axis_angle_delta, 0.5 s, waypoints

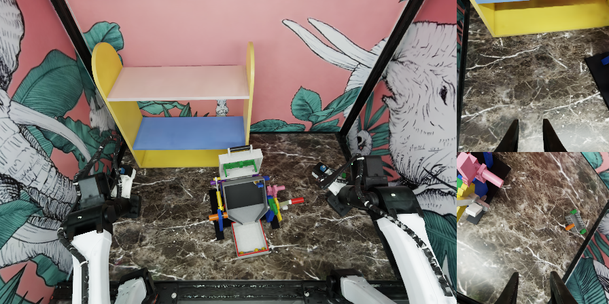R 238 -285 246, 53 6 -85, 59 -75 31, 31. L 237 336 223, 64 -6 -77, -10 -99 0, 24. Camera -112 36 878, 64 0 -77, -1 -100 0

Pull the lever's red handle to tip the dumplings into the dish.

right position: 0.7 -3.9 -1.0; rotation: 0.55 -0.18 -0.82 27.3; gripper: 3.2
left position: 0.0 0.0 0.0; rotation: 0.04 -0.06 -1.00 0.1
